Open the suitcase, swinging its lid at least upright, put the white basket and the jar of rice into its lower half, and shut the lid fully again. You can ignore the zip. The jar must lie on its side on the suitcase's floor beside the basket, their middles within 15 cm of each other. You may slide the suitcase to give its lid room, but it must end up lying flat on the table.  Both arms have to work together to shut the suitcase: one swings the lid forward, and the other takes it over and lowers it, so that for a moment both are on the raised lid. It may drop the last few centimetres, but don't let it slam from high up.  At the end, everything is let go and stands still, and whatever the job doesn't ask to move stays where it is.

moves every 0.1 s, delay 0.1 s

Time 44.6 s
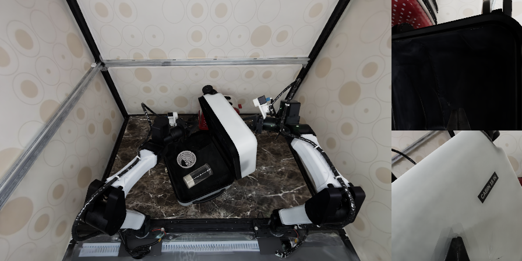C550 R547632372411526536544546577000 L499637379578510562511401502000

R476488495502505499500 L498475507501495491500
R481490498503506499500 L498479505503497495500
R484490500504507500500 L499482503504498497500
R488490503505507500500 L495477501504499498500
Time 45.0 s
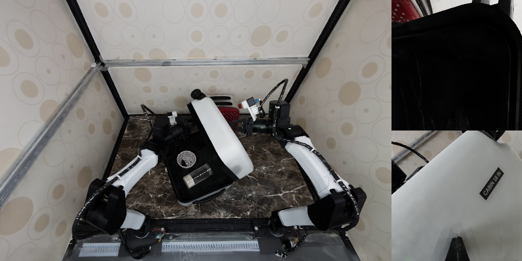C550 R536632366409528530541549577000 L499634380575506566503400506000

R491488504506507500500 L491472499504500499500
R493487506507508500500 L487467497504500499500
R492488503506507500500 L485462495505500499500
R490490502505506501500 L484461493507500498500
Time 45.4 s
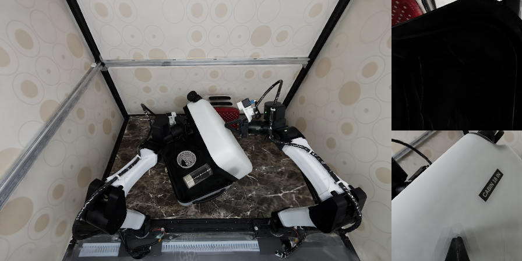C550 R531631365410529532542547577000 L497636381574510566504401511000

R489492501504505501500 L485459490509501498500
R488494500504505501500 L485460488511501497500
R487495499504504501500 L486462487512501497500
R489496499503504501500 L484469486513502497500
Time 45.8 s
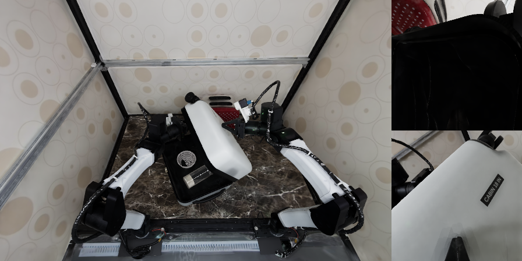C550 R528631364410528535544546577000 L493638381573515566506402517000

R490497499502503501500 L483477485514502498500
R507495506502504501514 L478486484514503498500
R524493514502505500510 L476495483513503499500
R542491522503506500537 L471508481511503501500
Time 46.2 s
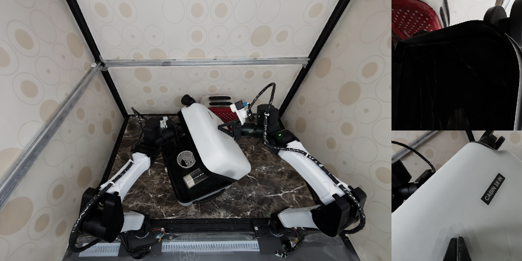C550 R525632362410528533543546578007 L487641379573514567504401516000

R552490526504507500529 L469518480509504502500
R546488523505505501540 L469525480508504503500
R538488518506504500539 L470527480508505504500
R526489513506502500540 L473529481509506504500
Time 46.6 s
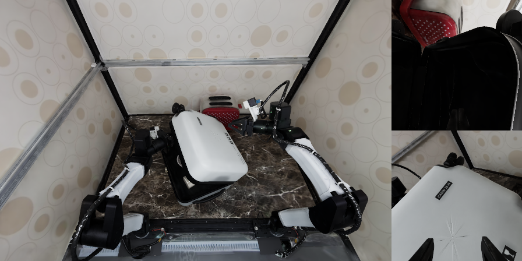C550 R539632369412528537547549574060 L475655374571517568505402519000

R519489510506502500523 L476529482510506504500
R512488508506502500509 L482529485511507505500
R509488508506503499500 L486531488510507505500
R507488508506503499500 L490527490511508505500
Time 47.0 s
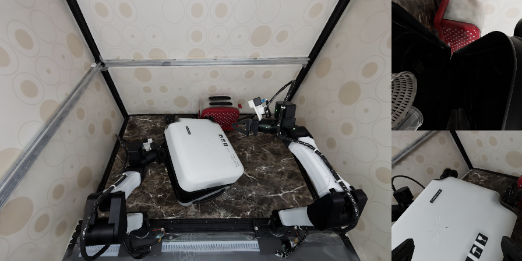C550 R543633370411528536546549574092 L464673369569523568508403524000

R507488509506504499500 L492521491512508504500
R508487509506504499500 L496511493515508503500
R508487510506504499500 L499504495516508502500
R508488510506504499500 L501496496517508502500
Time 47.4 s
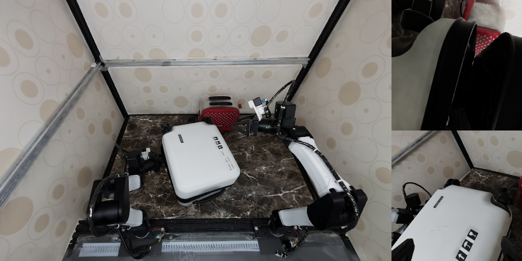C550 R543633369411528536545549575092 L459688366569527567510404527000

R508488510506505499500 L500498496513507501500
R508488510505505499500 L497499492509506501500
R508488510505505499500 L494501489506505501500
R508488510505505499500 L489501483503504500500
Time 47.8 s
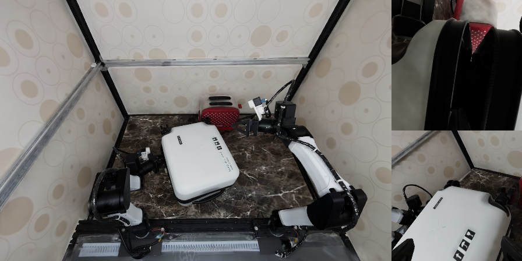C550 R543632369411528535545549575092 L458689365571520567512402516000

R508488510506505499500 L487500479502505500500
R508488510506505499500 L484497475500505500500
R507490509505505499500 L483493471499505501500
R506491508505504499500 L485486472498505502530
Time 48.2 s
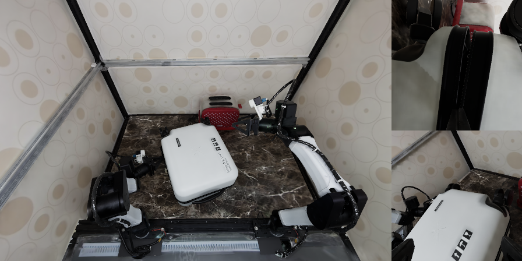C550 R544632370411527536545548575092 L452688361570519568512402515000

R506491508505504499500 L487482473497506503530
R506491508505504499500 L492479479496506502540
R506491508505504499500 L496479481495506501540
R506491508505504499500 L502486482495506499540
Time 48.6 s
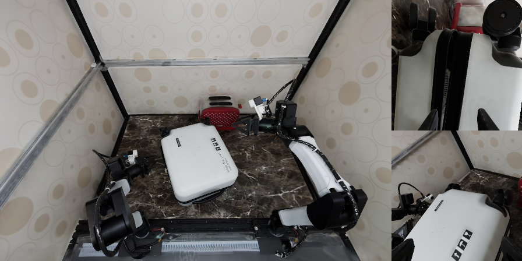C550 R544632370411527536545548575092 L446682356569523568518403514049

R505493508504504499500 L504489485495505498534
R504496506503503499500 L505492489497504497519
R502498504502502499500 L504492492500503498508
R502499504 L502490495502503498500
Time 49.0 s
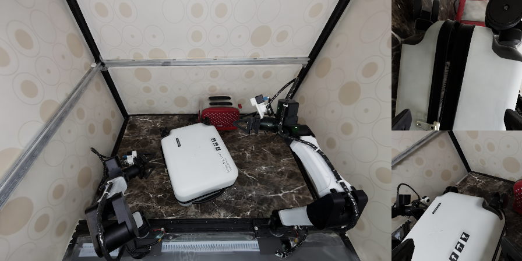C550 R545630371412527539547546575092 L446681353571527565518404520092

R501499503 L502489497503503499500
R501499503 L501489497503502499500
R501499502 L501488498504502499500
R501500502 L501488498504502499500
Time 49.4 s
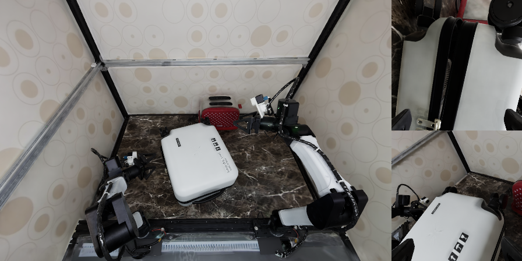C550 R545630371412527539547546575092 L446681353571527564517404521092

R501500502 L501488498504502499500
R501500502 L501488498504502499500
R501500502 L501488498504502499500
R501500502 L501489498504502499500
R501500502 L501490499503502499500
R501500502 L500493500
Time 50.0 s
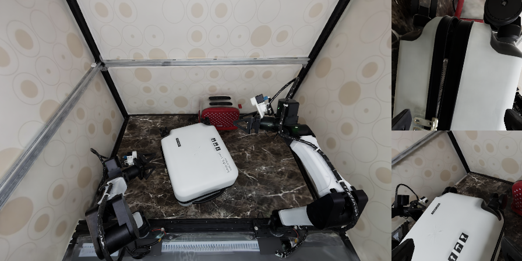C550 R545630371412527539548545575092 L446680352572526565517403519092

L500495500
L500495500
L500496500
L500496500
